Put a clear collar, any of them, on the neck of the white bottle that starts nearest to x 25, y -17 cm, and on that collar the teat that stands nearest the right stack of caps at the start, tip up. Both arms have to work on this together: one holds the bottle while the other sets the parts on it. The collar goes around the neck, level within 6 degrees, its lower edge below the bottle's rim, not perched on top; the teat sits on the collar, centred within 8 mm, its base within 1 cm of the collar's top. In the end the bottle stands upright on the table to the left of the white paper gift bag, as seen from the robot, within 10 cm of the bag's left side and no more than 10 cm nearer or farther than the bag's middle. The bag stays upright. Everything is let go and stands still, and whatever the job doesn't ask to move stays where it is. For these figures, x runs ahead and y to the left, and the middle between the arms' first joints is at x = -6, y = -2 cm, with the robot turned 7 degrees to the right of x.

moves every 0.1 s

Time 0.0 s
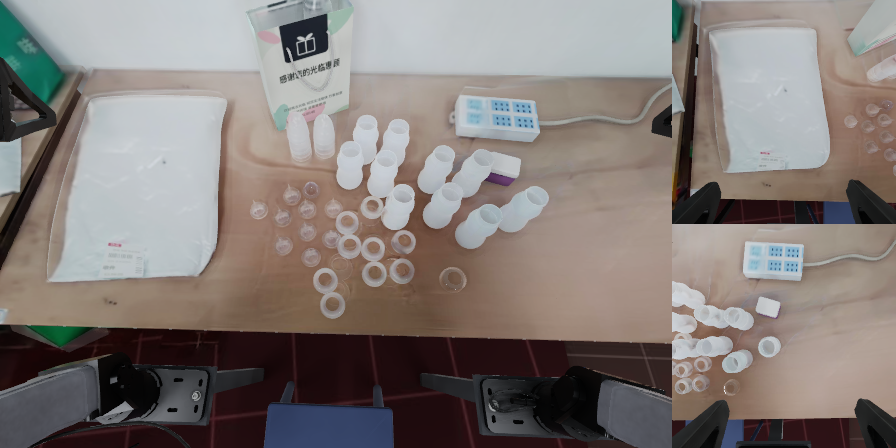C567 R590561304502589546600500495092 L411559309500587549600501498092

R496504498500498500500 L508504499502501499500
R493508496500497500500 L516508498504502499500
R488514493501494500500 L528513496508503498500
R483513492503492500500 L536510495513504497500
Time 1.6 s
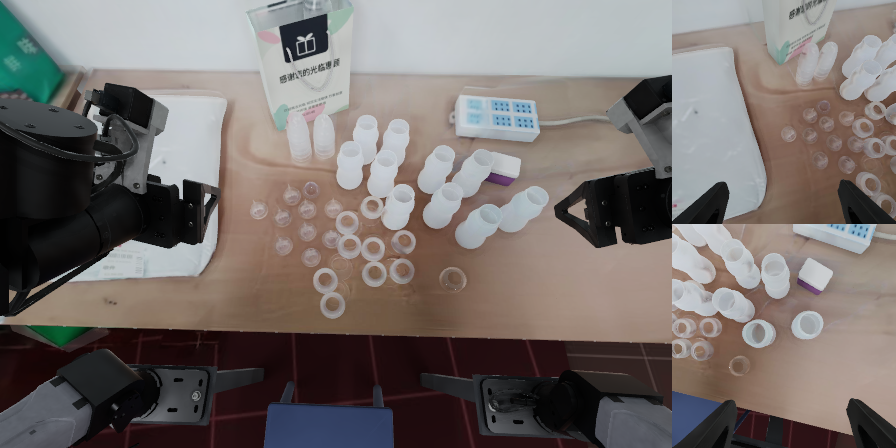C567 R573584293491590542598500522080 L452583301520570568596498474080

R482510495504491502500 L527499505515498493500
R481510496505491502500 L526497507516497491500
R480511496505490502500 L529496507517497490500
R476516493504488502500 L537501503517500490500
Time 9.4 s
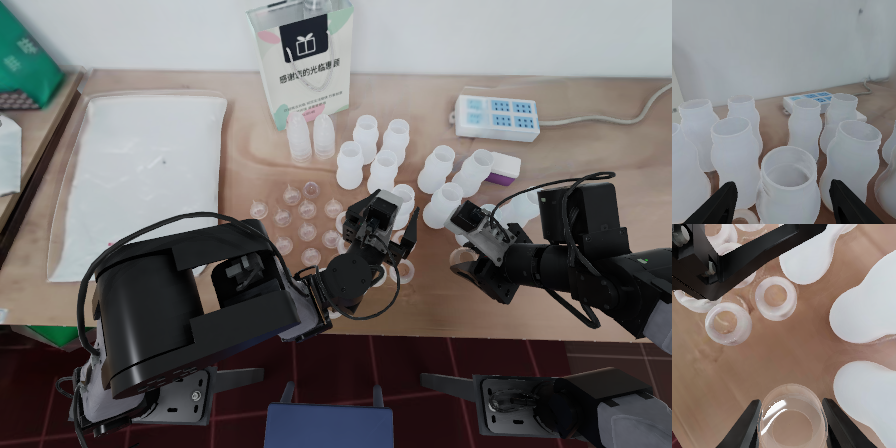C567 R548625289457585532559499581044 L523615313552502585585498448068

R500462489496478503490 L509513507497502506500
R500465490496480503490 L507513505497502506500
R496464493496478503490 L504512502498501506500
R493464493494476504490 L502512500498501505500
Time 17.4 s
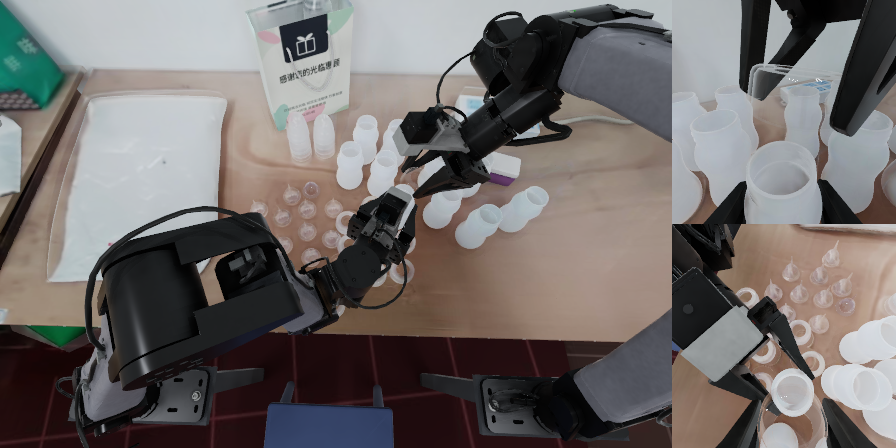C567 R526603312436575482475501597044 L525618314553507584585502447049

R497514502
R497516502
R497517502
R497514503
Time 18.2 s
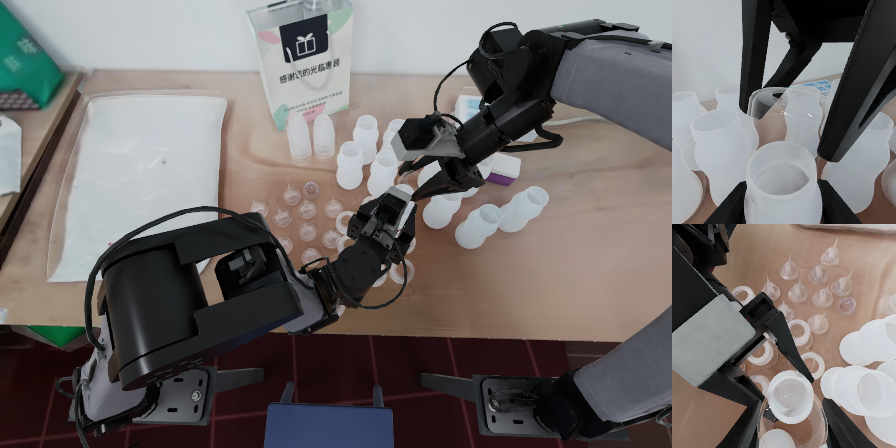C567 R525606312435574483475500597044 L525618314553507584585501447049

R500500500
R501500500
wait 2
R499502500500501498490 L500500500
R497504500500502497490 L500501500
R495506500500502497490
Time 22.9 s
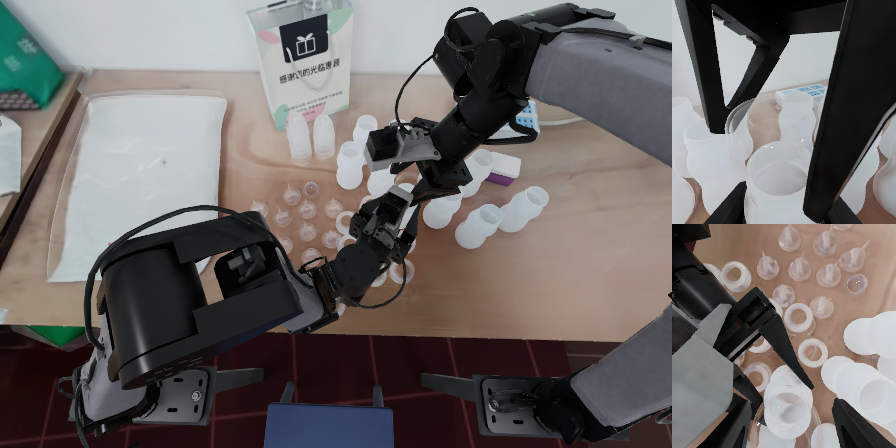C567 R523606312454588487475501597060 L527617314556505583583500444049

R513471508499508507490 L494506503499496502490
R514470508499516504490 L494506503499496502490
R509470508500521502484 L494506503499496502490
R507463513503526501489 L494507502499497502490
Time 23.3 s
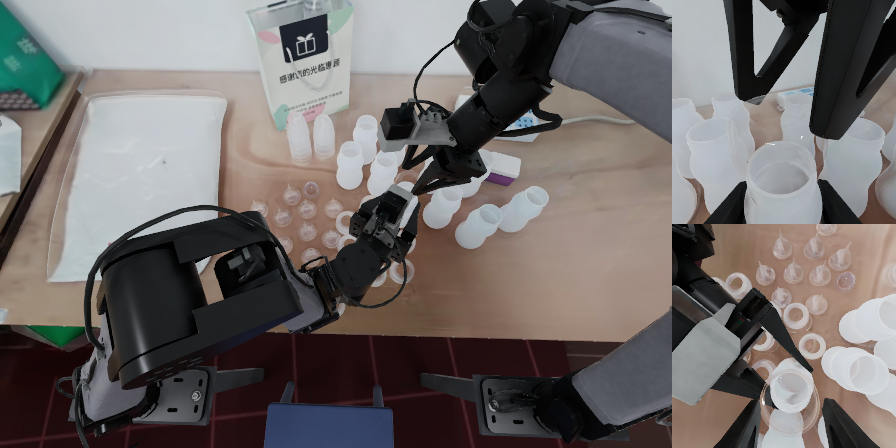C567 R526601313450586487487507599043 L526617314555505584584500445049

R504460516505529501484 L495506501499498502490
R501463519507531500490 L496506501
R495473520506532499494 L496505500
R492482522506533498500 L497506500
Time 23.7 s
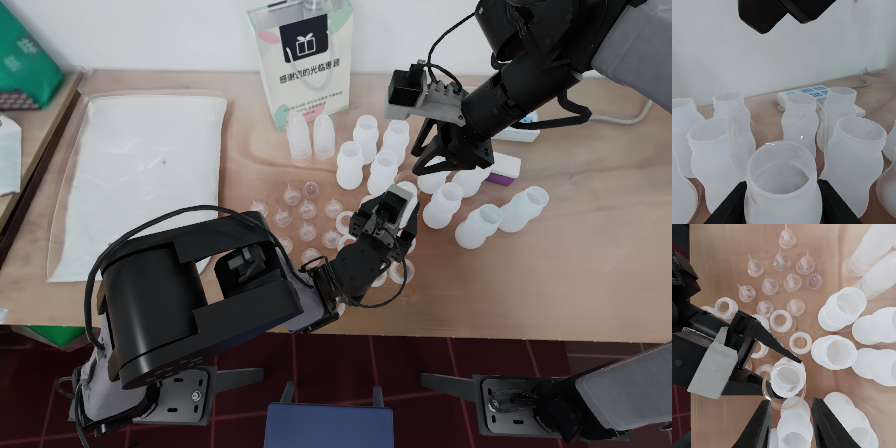C567 R525593315448586500513508599030 L526617315555505584584500445049

R484491520506532498500 L497506500
R481497519506533498500 L496506500
R479499521506534498500 L496505500
R479497525508535498500 L496506500
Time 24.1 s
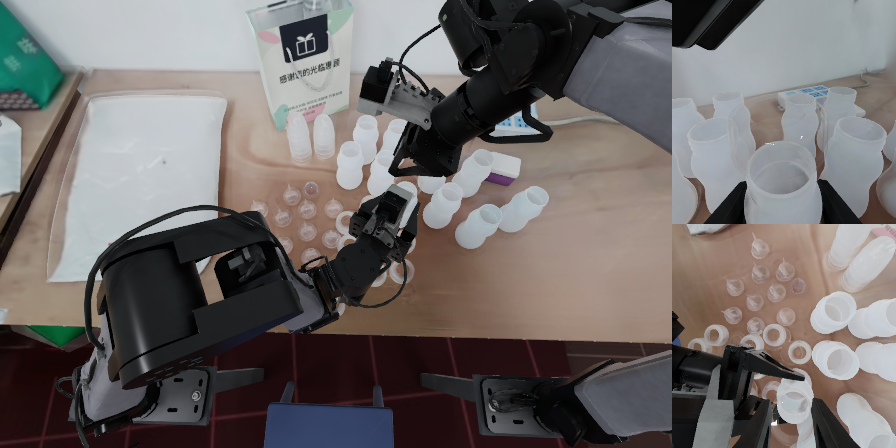C567 R518595316453588508534510594030 L526617315555505584584500445049

R479496527509536499500 L496506500
R479496527509536500500 L496506500
R479498527509536500495 L496506500
R479499528509536500495 L496506500
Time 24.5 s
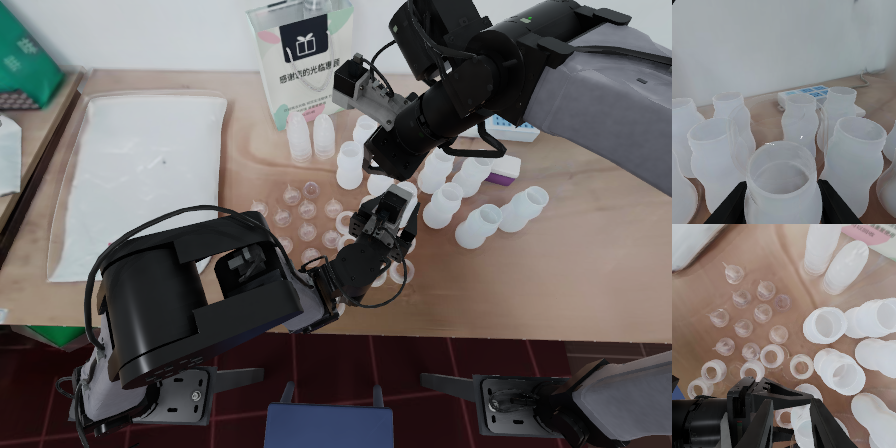C567 R509596317461590522560507580027 L526617315555505584584500445049

R479502529508537499500 L496505500
R478503531508537499500 L496505501
R477498533510537500500 L496505500
R477495533511537501500 L497505500
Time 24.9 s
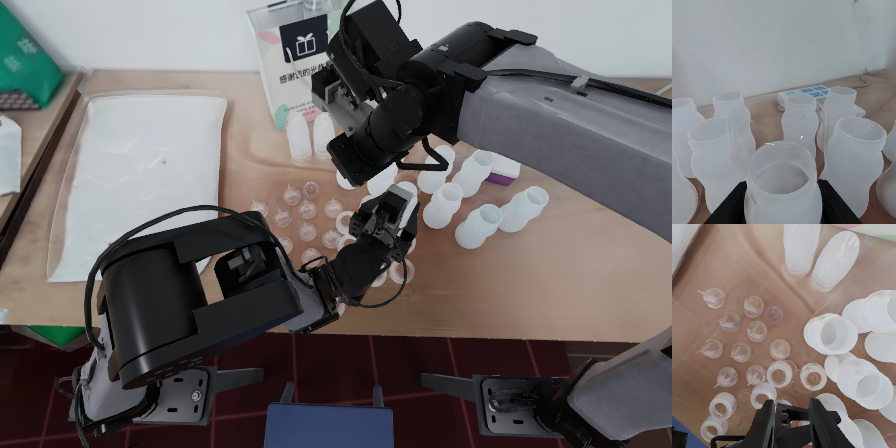C567 R501601319472592528577504564026 L526617315555505584584500445049

R478495532511537501500 L497505500
R480497529511537501500 L496505500
R484501525509537500500 L496505500
R489504521508537499500 L496505500
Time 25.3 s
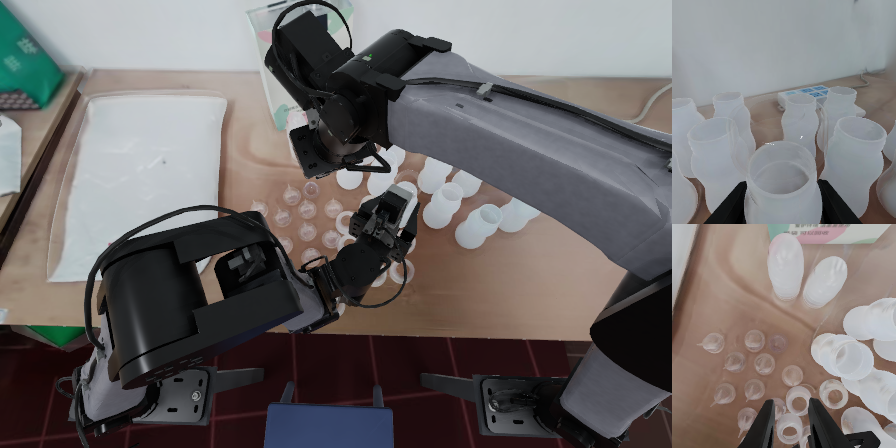C567 R490603324483591538593502537026 L526617315555505584584500445049

R492506519507537498494 L496505501
R496508517507537498494 L496505500
R497517515507529497500 L497505500
R499522514507521497500 L497505500
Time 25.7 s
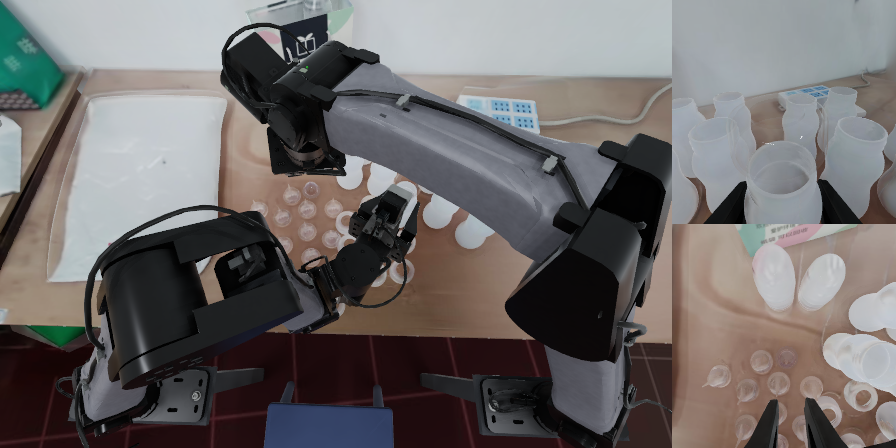C567 R485607327493591541599502514020 L526617315554505584584500446049

R500523513507514497500 L497505500
R501518514508510498500 L497505500
R501513514509508499500 L497505500
R501511514510507500500 L497505500
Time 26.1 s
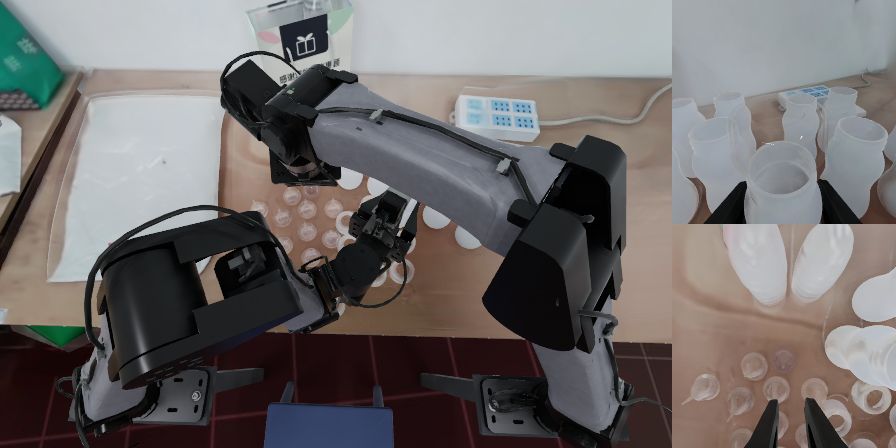C567 R485615326499592540600499506020 L526617315554505584584500446049

R500512514510506500500 L497505500
R499510514510505500500 L498505499
R498508514510505500500 L498505499
R499508514510505500500 L498504499
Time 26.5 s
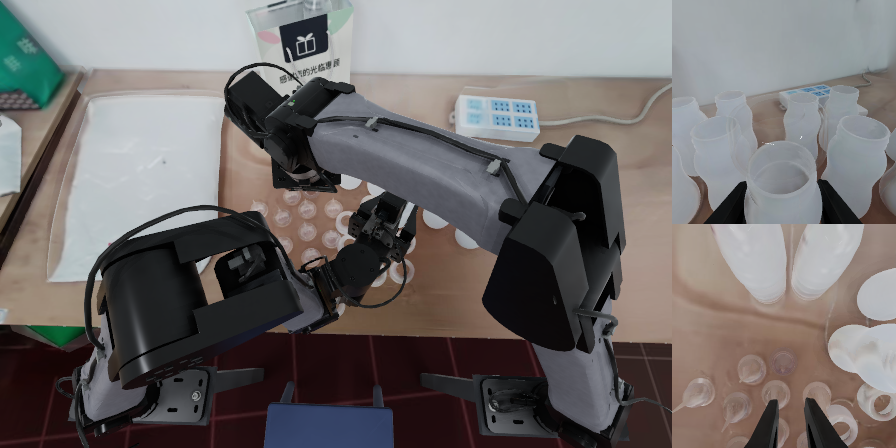C567 R485618326499592540600499506020 L526617315554505584584500446049

R500510514509505500500 L498504500
R500510514509505500500 L499504500
R500507514509505500500 L499503500
R500504514509505500500 L499503500
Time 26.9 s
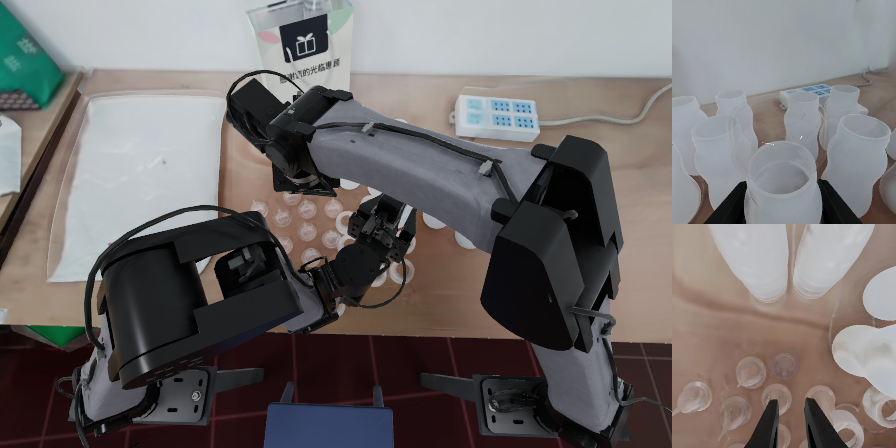C567 R485621327499592540600499506020 L526617315554505584584500446049

R501502513509505500500 L499503500
R501502513509505499500 L499503500
R502502512509505499500 L500503499
R502501513509505499500 L499503499
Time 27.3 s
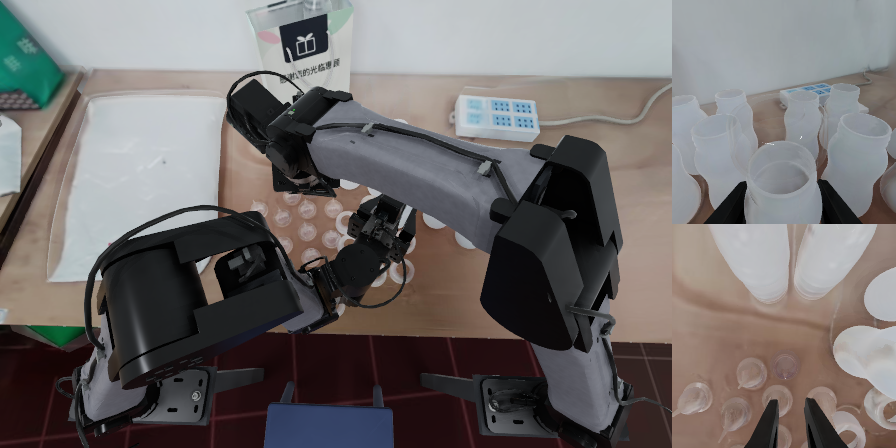C567 R484621327498591540600499506020 L526617315554506584584501446049

R502501513509505499500 L500502499
R502501512509505499500 L499502500
R502501513509505499500
R502501513509505499500
R502501513509505499500
R502501512509505499500
R502501512509505499500
R501500511508504499500
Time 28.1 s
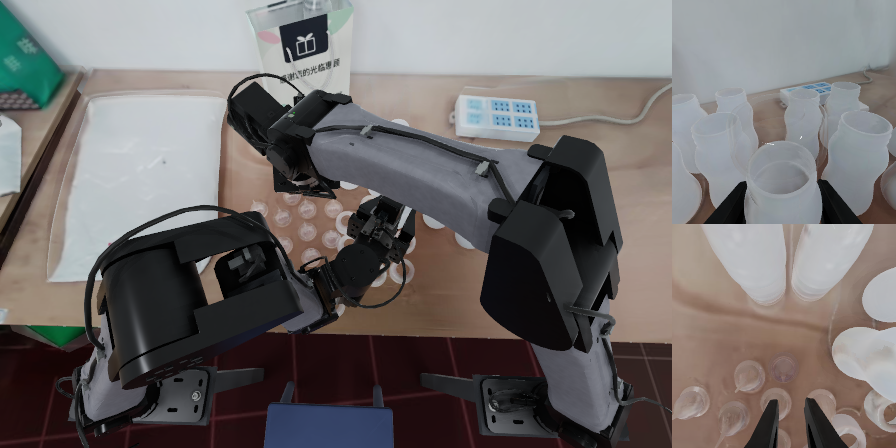C567 R485622327499591542600499505020 L525618315554506584584501446049

R501499511507504500500
R501499511507504500500
R501499510507504500500
R501499510507504500500
R501499510507504499500
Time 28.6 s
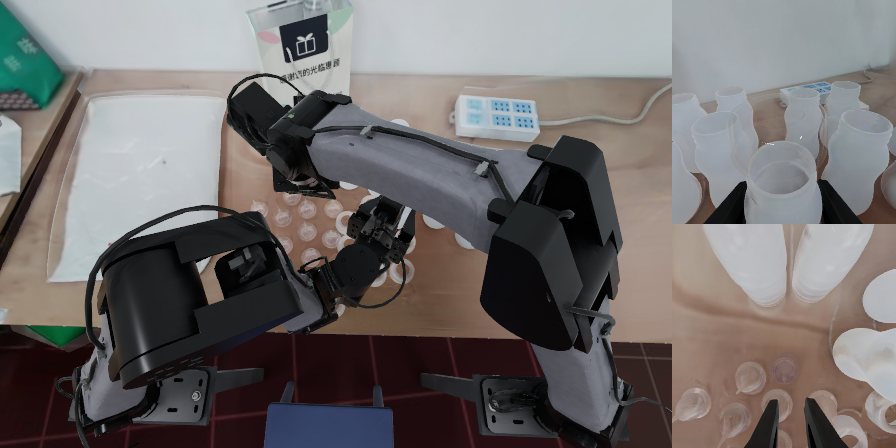C567 R484622327499591542600499504020 L525618315554506584584501446049

R501499510507503499500
R501499510507503499500
R501498510506503499500
R501498510506503499500
R501498510506503499500
R501498510507503500500
R501497510507503500500
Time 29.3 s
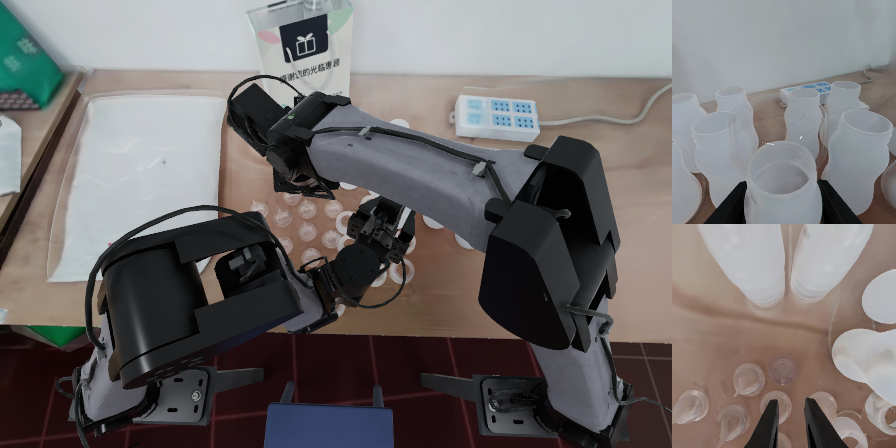C567 R485622328500590543600499504020 L525618315554506584584501446049

R500497509506503500500
R501497508505503500500
R501497507505503500500
R501497507505503500500
R498498512505502500500
R496500517505502500500
R494505516505502500500
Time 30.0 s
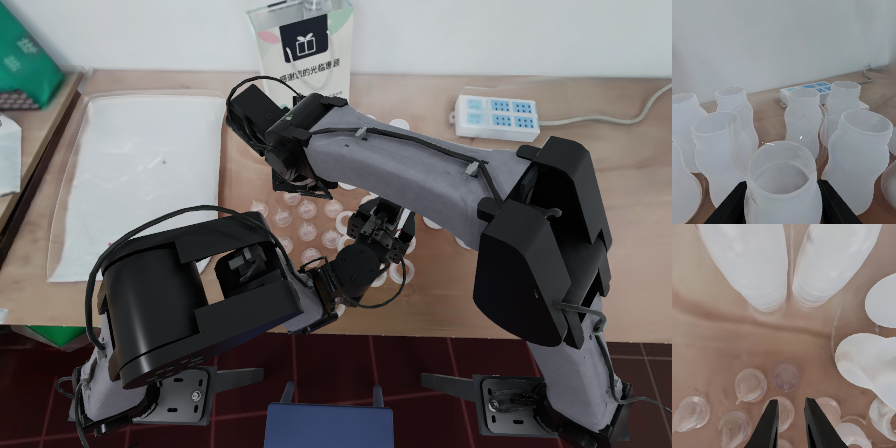C567 R484623329500590543600499503020 L525618315554506584584501446049

R495508514505502500500
R499504511505502500500
R498503511506502501500
R498503510506502501500
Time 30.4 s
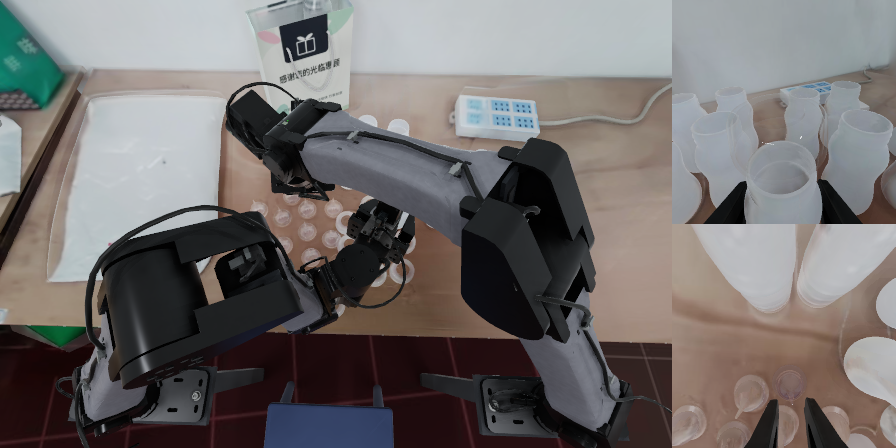C567 R483626330500590543600498503020 L525618315554506584584501446049

R499506509505502500500
R501509507505502500500
R502511505504502499500
R502511505504502499500
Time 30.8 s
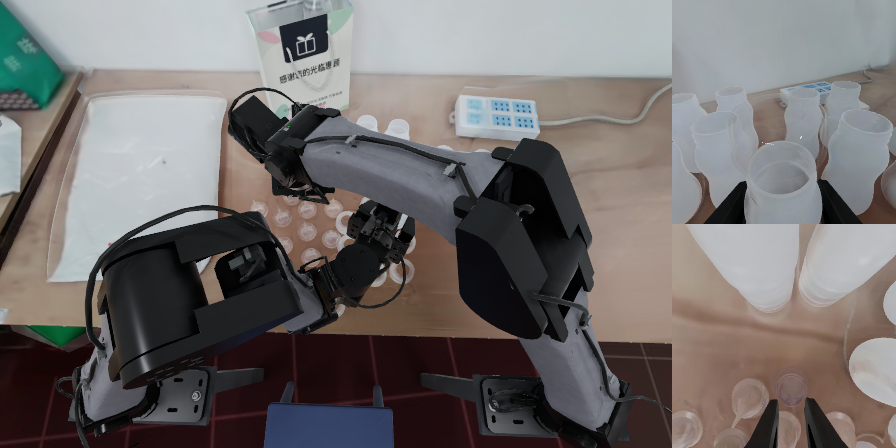C567 R483629330500590543600498503020 L525618315554506584584501446049

R500508505505502500500
R500506505505502500500
R501504505505502500500
R500500507505502500500
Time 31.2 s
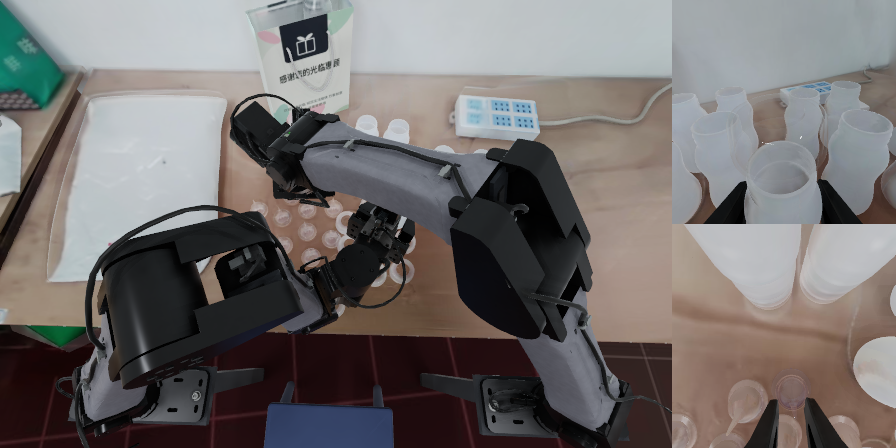C567 R483630330500590543600498503020 L525618315554506584584501446049

R500500507505502500500
R501499506505502500500
R500499506505502500500
R501500506505502500500
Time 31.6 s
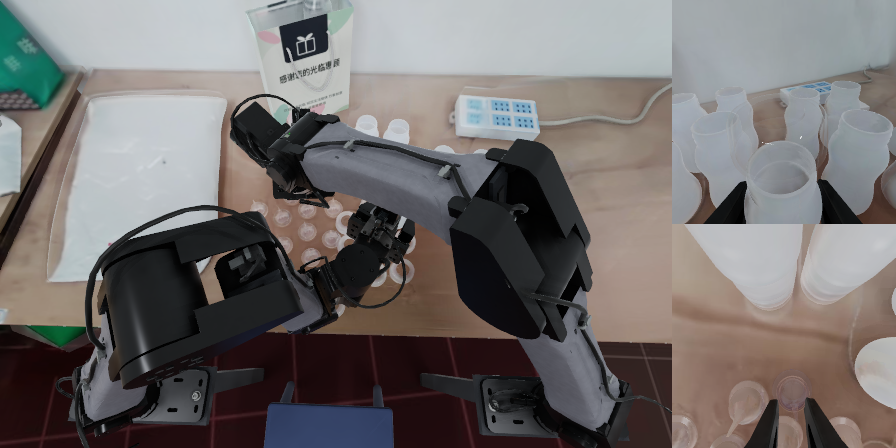C567 R483631330500590544600499503020 L525618315554506584584501446049

R501499506505502500500
R501499506504502499500
R501498506504502499500
R501498506504502499500
R501498506505502500500
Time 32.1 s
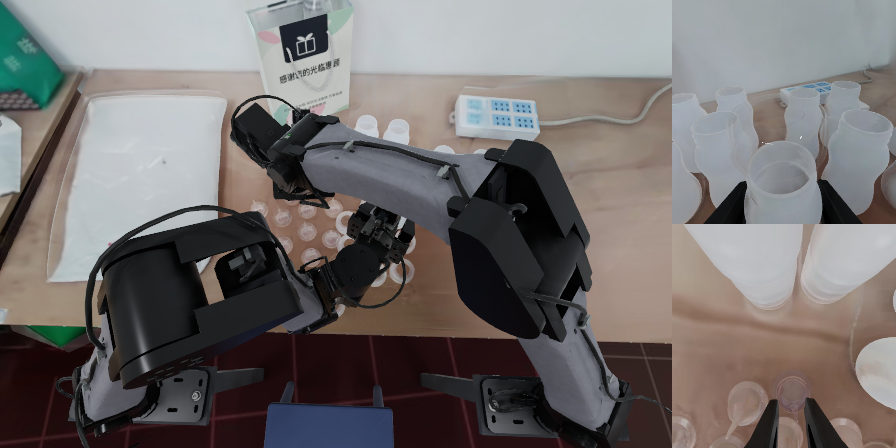C567 R483631330500590544600499503020 L525618315554506584584501446049

R501497506505502500500
R500498506504502500500
R500498504503502500500
R500498504503502500500
R500498504503502500500
R500498504503502500500
R500498504503501500500
R500498504503501500500
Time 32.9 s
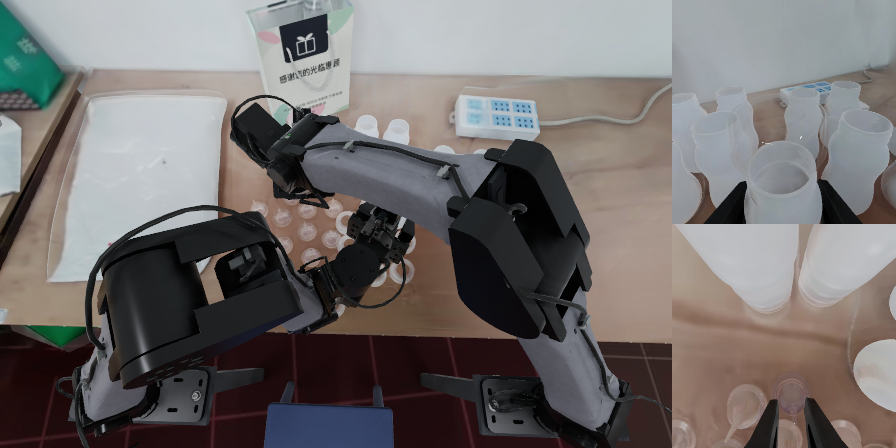C567 R483631330500589545600498503020 L525618315554506584584501446049

R500499504503501500500
R500498504503501500500
R500498504503501500500
R500498504503501500500
R500498504503501500500
R500498504503501500495
R500499503503501500495
R499499503502501500494
R500500501501501500494
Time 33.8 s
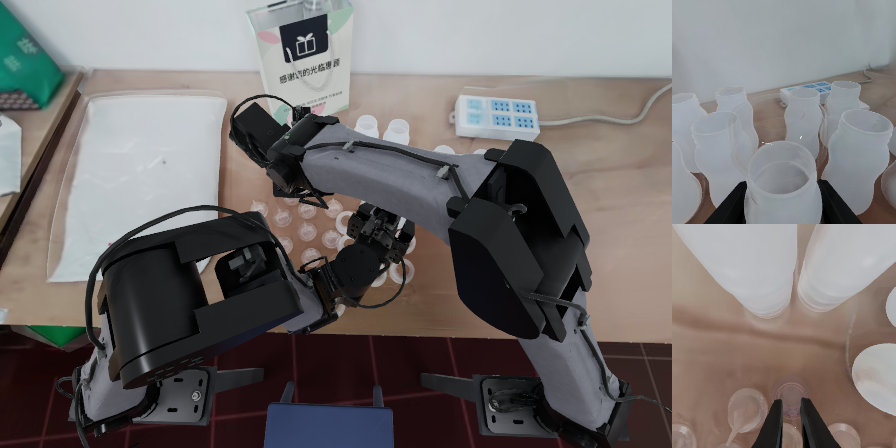C567 R483630331501588547600498502014 L525618315554506584584501446049

R500501500501501500495
R500501500501501500495
R500501500500500500495
R500501500500500500495
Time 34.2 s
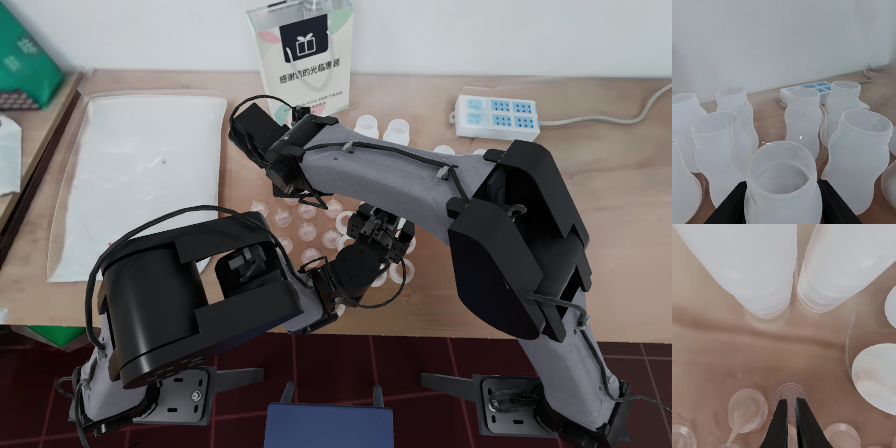C567 R483630331501588547600498502007 L525618315554506584584501446049

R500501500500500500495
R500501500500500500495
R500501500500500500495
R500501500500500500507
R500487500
